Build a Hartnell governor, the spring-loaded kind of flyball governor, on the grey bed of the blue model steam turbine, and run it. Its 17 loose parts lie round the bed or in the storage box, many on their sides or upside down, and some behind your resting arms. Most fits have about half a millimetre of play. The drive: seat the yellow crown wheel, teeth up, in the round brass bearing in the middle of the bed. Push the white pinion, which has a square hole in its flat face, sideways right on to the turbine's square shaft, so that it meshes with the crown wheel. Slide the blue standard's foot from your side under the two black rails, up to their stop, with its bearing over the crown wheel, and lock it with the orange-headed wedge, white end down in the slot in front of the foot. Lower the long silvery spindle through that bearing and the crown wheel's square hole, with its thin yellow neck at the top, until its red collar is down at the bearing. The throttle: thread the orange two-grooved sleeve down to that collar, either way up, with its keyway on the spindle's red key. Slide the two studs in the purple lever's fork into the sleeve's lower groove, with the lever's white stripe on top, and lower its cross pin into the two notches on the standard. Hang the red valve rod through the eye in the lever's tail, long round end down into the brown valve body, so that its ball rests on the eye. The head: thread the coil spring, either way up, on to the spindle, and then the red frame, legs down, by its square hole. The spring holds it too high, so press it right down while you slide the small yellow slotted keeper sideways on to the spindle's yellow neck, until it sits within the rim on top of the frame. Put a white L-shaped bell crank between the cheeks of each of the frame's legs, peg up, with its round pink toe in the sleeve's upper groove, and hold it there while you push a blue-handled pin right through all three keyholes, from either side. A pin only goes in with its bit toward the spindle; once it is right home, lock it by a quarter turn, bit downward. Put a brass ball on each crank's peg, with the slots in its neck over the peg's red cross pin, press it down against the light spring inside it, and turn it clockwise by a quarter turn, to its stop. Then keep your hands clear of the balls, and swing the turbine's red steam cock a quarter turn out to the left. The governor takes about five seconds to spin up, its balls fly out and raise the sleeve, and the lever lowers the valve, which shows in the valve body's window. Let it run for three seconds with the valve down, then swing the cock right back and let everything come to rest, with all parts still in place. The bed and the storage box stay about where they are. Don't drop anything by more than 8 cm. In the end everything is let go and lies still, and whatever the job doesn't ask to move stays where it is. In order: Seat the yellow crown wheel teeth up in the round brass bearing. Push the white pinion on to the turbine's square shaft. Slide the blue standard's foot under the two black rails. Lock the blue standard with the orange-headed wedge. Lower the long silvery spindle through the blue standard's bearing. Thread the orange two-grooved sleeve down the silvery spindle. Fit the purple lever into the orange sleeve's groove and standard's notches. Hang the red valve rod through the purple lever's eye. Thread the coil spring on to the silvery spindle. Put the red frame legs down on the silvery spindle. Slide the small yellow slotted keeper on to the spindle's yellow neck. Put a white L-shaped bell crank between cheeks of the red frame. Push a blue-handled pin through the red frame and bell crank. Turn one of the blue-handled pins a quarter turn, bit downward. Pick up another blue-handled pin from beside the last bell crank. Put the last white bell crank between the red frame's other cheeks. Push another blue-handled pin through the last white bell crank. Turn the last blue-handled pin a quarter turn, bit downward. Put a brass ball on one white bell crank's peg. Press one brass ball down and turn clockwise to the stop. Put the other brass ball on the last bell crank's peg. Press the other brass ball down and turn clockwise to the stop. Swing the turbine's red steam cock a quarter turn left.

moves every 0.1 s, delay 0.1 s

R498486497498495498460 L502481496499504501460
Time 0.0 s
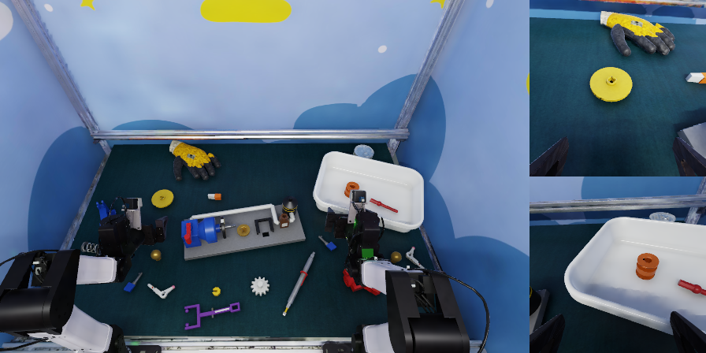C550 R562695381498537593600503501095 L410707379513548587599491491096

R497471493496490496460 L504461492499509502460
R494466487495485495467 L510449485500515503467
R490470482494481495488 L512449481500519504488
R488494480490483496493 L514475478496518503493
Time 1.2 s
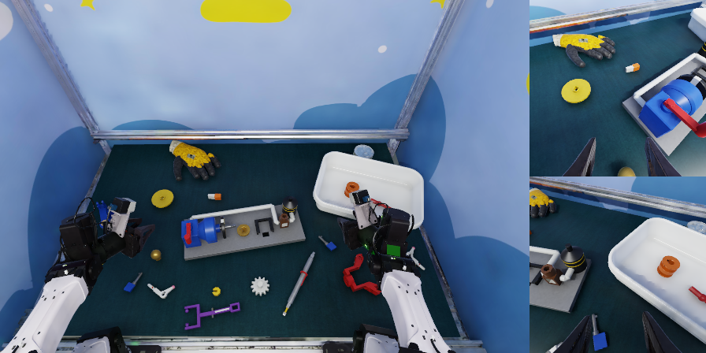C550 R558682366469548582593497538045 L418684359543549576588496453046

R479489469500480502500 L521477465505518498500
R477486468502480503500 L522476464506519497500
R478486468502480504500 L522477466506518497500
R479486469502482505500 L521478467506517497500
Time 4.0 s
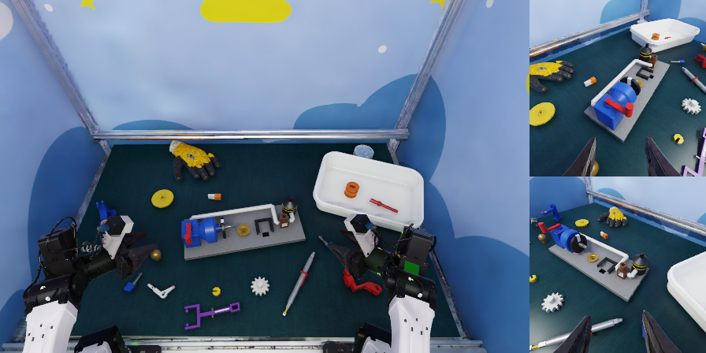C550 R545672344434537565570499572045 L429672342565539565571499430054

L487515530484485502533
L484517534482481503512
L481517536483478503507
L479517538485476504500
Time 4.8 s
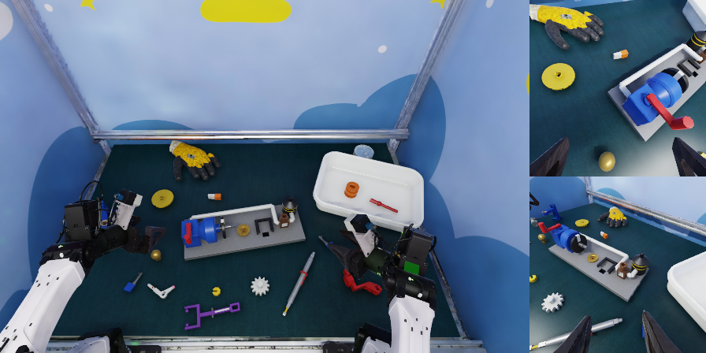C550 R545672344434537565570499572045 L422683359543564564589483457096

L481516541493471506500
L481516540494470506500
L482515540496469506500
L482515541498469506500
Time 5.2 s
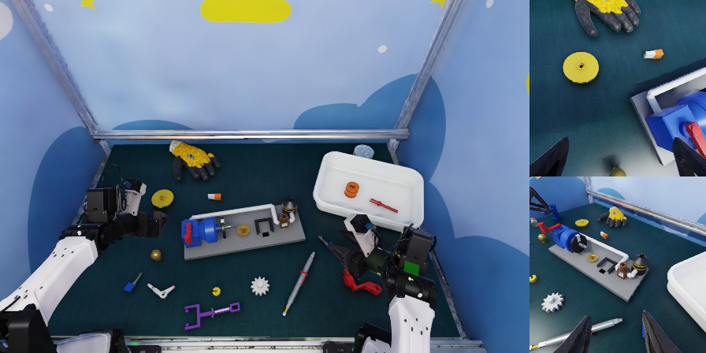C550 R545672344434537565570499572045 L418690370524574563597485481096

L484514540501468507500
L486515539502468507500
L488514538505468507500
L488513537507468507500
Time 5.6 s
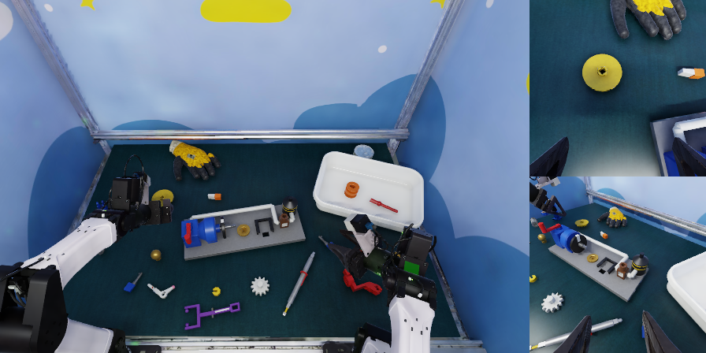C550 R545672344434537565570498572045 L416696380503578563599491506096

L490514534509468508500
L491514533511468508500
L492515529512471507500
L492513523513475506500
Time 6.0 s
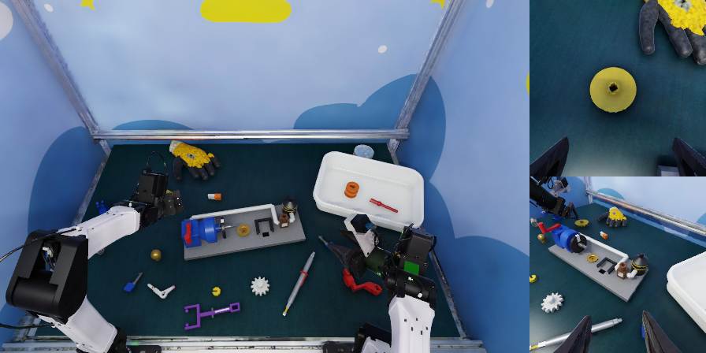C550 R545672344434537565570498572045 L416703390482575563595498530096

L491510518512479505500
L493507515511482505500
L494502512509486504500
L494503508507490503500
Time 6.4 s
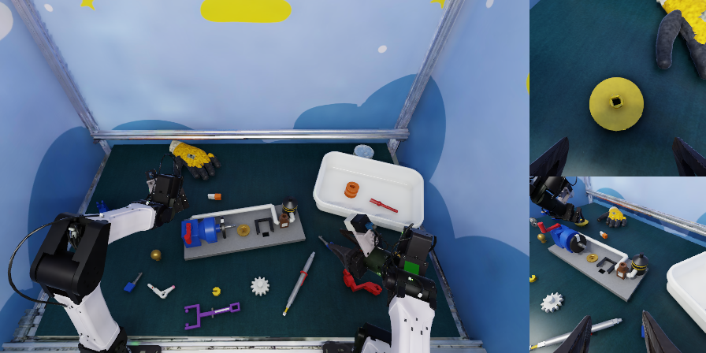C550 R546672344434537565570498571045 L415708395468570564589499545096

L493504506505493503500
L492507505504494503500
L492510504503495503500
L493510504502496502500
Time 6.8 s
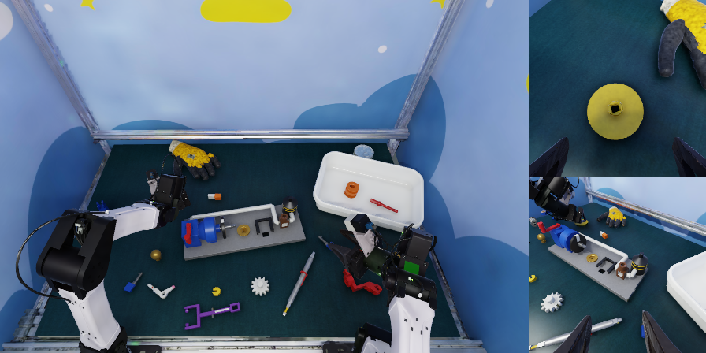C550 R546672344434537566570498571045 L415709397466567565588498548096

L493510503502496502500
L493508502502496502500
L493507501502496502500
L494505500501496502500
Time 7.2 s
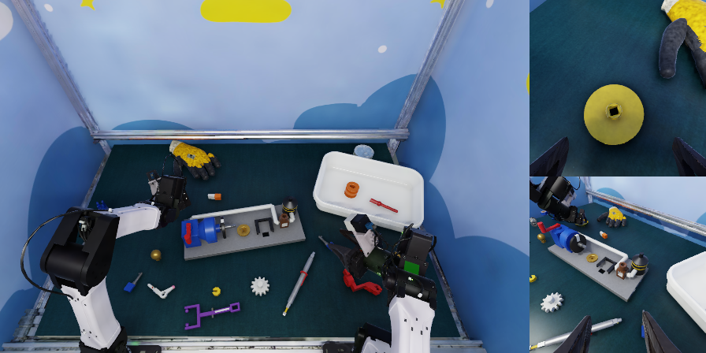C550 R546672344434537566570498571045 L415710398465567566587498548096

L494505499501496503500
L493506498500496503500
L493506498500496503500
L494505498500497502500
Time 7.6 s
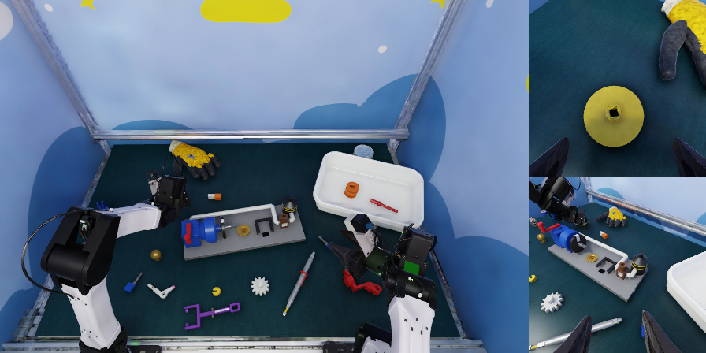C550 R546672344434537566570498571045 L414711399464566566587498549096

L496502499
L497501499
L498501499
L499502498
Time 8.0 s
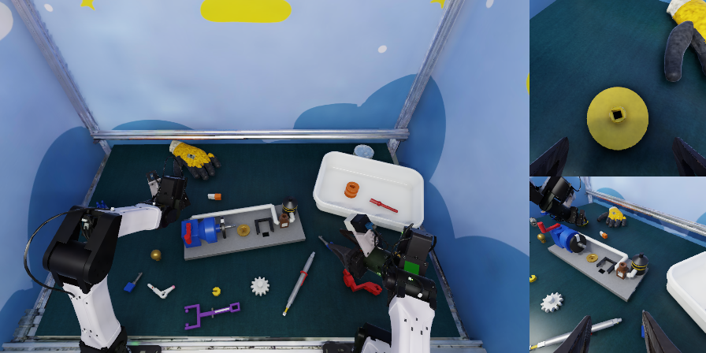C550 R546672344434537566570498571045 L413711399462565566586499551096

L500503498
L500503498
L500503498
L500503498
L500502498
L500502498
hold
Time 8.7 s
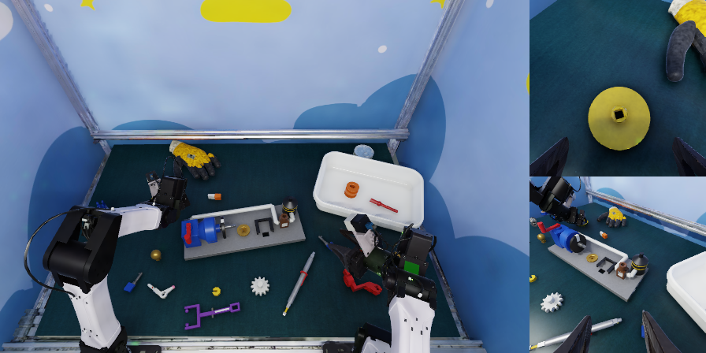C550 R546672344434537566570498571045 L413711398462565565586499551096

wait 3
L499501503497502499500
L497502505494504498500
L497504507491507496500
L499502510490509496500
